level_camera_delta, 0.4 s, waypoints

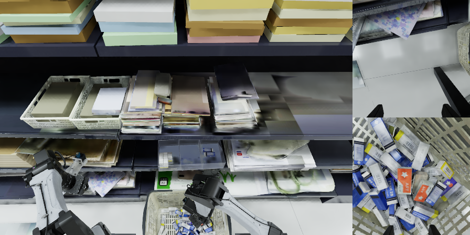R 112 1154 242, -6 99 14, 74 -5 67, 37. L -404 758 273, -1 98 19, 98 4 -17, 63. Camera 882, 0 76 65, 100 0 0

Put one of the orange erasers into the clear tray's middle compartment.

R490545500499502499499 L509499502502501494499
